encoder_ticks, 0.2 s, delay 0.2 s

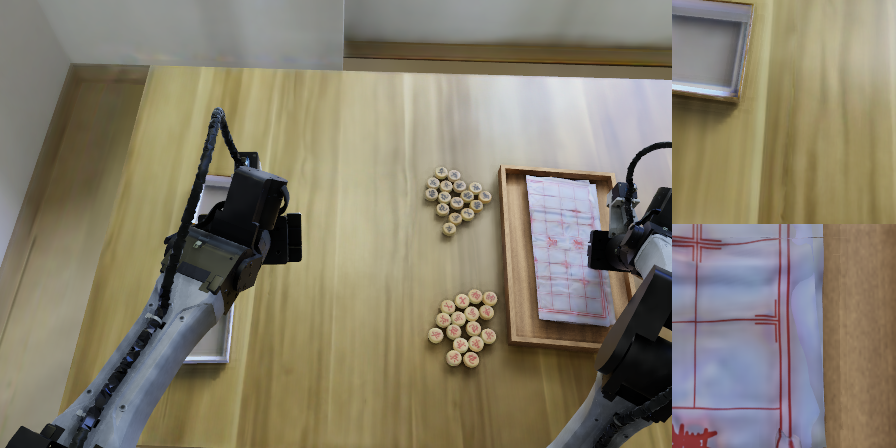R joints -30 120 80 -23 -12 -23, 441 -440 36, 49 -4 -87, -7 -100 0, 8. L joints -21 79 70 -45 -15 -19, 355 145 225, 63 4 -77, 6 -100 0, 93. Camera -55 17 959, 50 2 -87, 4 -100 0
1710,3417,2962,1785,1911,1788,8,1814,2946,2848,1542,1875,1835,93

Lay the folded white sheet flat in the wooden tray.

1709,3416,2959,1783,1903,1787,0,1814,2946,2848,1542,1875,1835,93
